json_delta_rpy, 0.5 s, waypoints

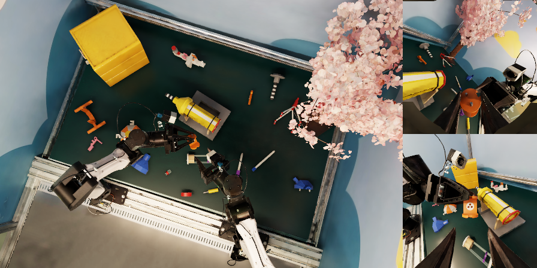R 251 -52 209, 54 79 -30, 77 -60 -19, 54. L 298 14 224, 36 -93 3, -67 -23 71, 35. Camera 173 -67 1404, 12 4 -99, 30 -95 0

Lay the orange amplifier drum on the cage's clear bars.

{"right": {"position": {"x": 19.3, "y": 31.9, "z": -6.9}, "rotation": {"roll": 0.1, "pitch": -1.9, "yaw": 0.1}, "grip": 0.66}, "left": {"position": {"x": 0.0, "y": 0.0, "z": 0.1}, "rotation": {"roll": 0.0, "pitch": 0.1, "yaw": 0.1}, "grip": 0.00}}
